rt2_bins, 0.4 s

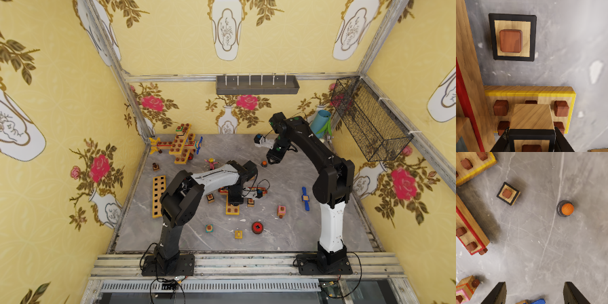R 412 -144 180, 13 13 -98, 86 -50 5, 47. L 256 35 60, 0 1 -100, -100 4 0, 31. Camera -141 58 882, 65 1 -76, 0 -100 -2

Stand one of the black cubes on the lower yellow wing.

0 128 128 128 128 128 128 119 128 128 127 128 128 128 255
